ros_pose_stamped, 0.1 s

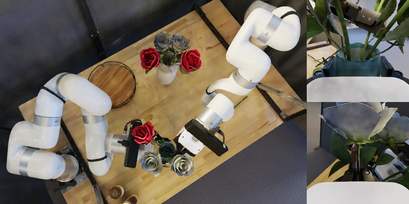R -242 123 250, -26 93 -25, 86 34 37, 3. L -204 123 183, -65 -76 -3, -76 65 0, 78. Camera -252 230 1258, 23 -15 -96, -55 -84 0
right_pose: {position: {x: -0.2419, y: 0.1226, z: 0.2498}, orientation: {x: -0.347, y: -0.711, z: -0.460, w: 0.404}}
right_gripper: {position: 0.0030}
left_pose: {position: {x: -0.2039, y: 0.1226, z: 0.1833}, orientation: {x: 0.300, y: -0.653, z: 0.288, w: 0.633}}
left_gripper: {position: 0.0779}

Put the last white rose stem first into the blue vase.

right_pose: {position: {x: -0.2395, y: 0.1220, z: 0.2419}, orientation: {x: -0.349, y: -0.715, z: -0.457, w: 0.398}}
right_gripper: {position: 0.0000}
left_pose: {position: {x: -0.2040, y: 0.1226, z: 0.1833}, orientation: {x: 0.300, y: -0.653, z: 0.288, w: 0.633}}
left_gripper: {position: 0.0664}
